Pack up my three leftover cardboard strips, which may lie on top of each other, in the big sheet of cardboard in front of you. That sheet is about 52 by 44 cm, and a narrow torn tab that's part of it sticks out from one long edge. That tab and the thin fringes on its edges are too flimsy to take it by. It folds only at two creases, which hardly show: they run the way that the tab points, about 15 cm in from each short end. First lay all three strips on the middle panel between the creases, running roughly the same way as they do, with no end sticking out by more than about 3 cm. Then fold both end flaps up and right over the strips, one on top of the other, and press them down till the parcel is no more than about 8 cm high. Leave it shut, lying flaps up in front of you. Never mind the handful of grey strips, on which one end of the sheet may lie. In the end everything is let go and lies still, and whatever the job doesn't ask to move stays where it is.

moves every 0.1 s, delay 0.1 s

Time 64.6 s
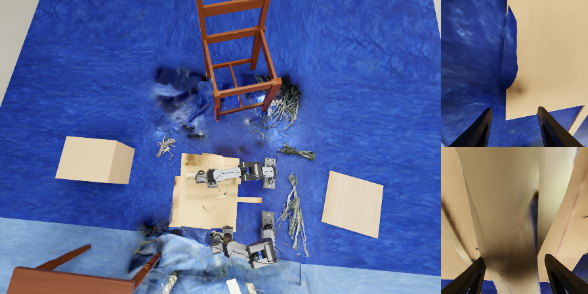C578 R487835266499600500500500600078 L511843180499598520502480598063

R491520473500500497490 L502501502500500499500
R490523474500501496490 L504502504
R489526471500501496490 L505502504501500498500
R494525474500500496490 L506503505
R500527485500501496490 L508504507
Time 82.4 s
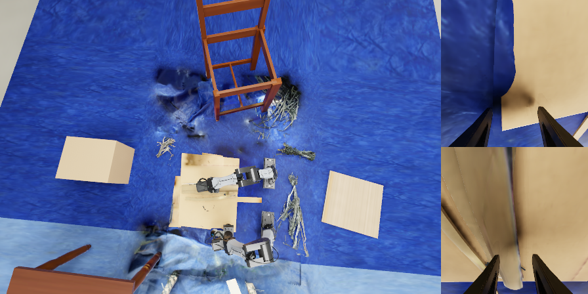C578 R493842256508600498508502600045 L513849182500598520502480598063

R523479521491497507481 L505504503
R522481520491496508491 L505504503
R521484521491497508481 L505504503
R522487521491496508481 L505504503
R522489520491496508492 L505504503
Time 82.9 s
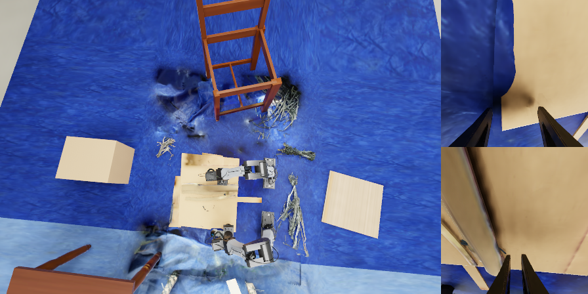C578 R507842266508599490508510599011 L513849182500598520502480598063

R518496518492496509493 L505504503
R512500514492496509494 L505504503
R509502511493496508500 L505504503
R505500508494496508500 L505504503
R499495505495497508500 L505504503
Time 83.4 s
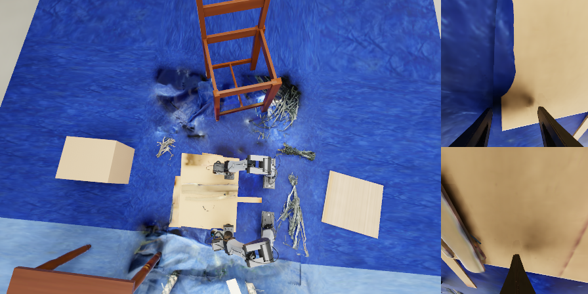C578 R518847273507598482506517598000 L513849182500598520502480598063

R495496502496497507500 L505504503
R492498501497498507500 L505504503
R493501501498499506500 L505504503
R496502501498499504500 L505504503
R496499501498500504500 L505504503
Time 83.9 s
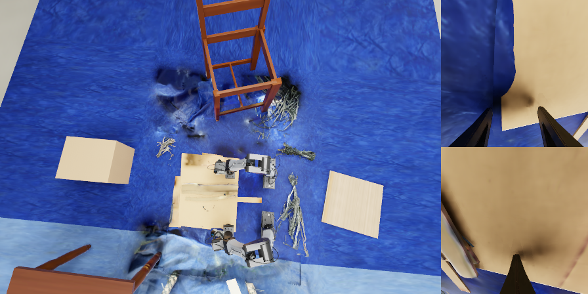C578 R518849274505598480503519598000 L513849182500598520502480598063

R495499501498500504500 L505504503
R495502501498500504500 L505504503
R495505501498500504500 L505504503
R496506501498500504500 L505504503
R496505501499500504500 L505504503
R496505501499499504500 L505504503
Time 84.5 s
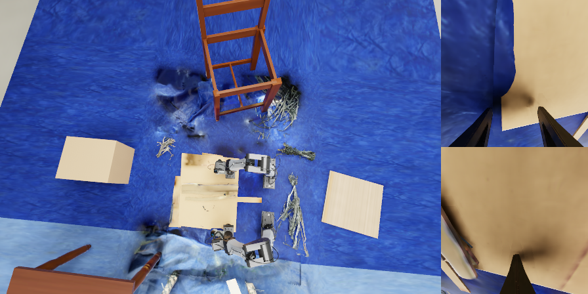C578 R518850274505598479504521598000 L513849182500598520502480598063

R496505501500499504500 L505504503
R496505502500500504500 L505504503
R496505502500500504500 L505504503
R496505502500500503500 L505504503
R496505502500500503500 L505504503
R496505502500500503500 L505504503
R496505502500500503500 L505504503
R496505502500500503500 L505504503
R496505502500500503500 L505504503
R496505502500500503500 L505504503
R496505502500500503500 L505504503
R496507502500500503500 L505502506
R496508502500500503500 L504501509
R496509502500500503500 L505501514503500498500
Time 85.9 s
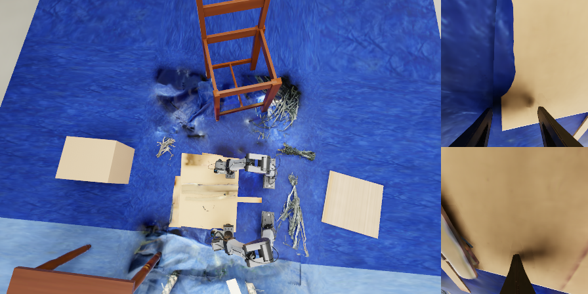C578 R518850274504598479504521598000 L513849182501598520502480598063

R496511502500500503500 L505500518504500498500
R496511502500500503500 L505498520505499499500
R496510502500500503500 L505496522506499499500
R496509502500500504500 L505496519506499499500
R495509502500500504500 L505496519507500499500
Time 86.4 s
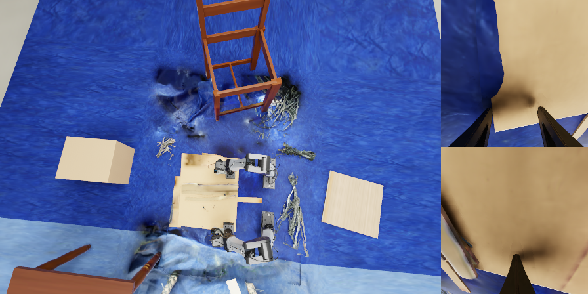C578 R518850274504598478504521598000 L513849185501598518502482598063

R496510502500500503500 L504495518508500500500
R496510502500500503500 L504495518509500500500
R495509502500499503500 L504495519509500500500
R495509502500500504500 L504495519509500500500
R495509502500500504500 L503495518509501500500
